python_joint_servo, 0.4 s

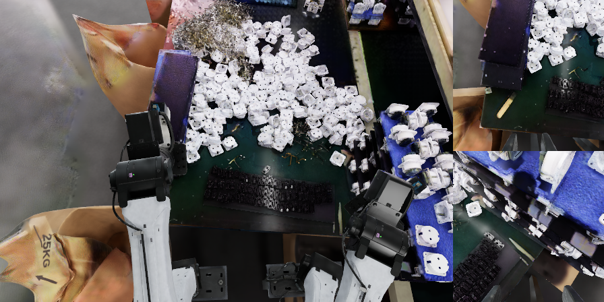R joints -30 41 51 -65 18 23, 136 -297 298, 31 -53 -79, -85 -52 2, 52. L joints 7 65 74 -65 5 6, 276 183 353, 55 -1 -83, -1 -100 0, 22. Camera -19 59 982, 43 -2 -90, -4 -100 0
right.servo_j([-0.518, 0.718, 0.882, -1.139, 0.316, 0.398])
right.gripper.move(0.052)
left.servo_j([0.129, 1.140, 1.291, -1.142, 0.082, 0.112])
left.gripper.move(0.022)

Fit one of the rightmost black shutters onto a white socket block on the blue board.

right.servo_j([-0.413, 0.741, 0.747, -1.094, 0.223, 0.238])
right.gripper.move(0.043)
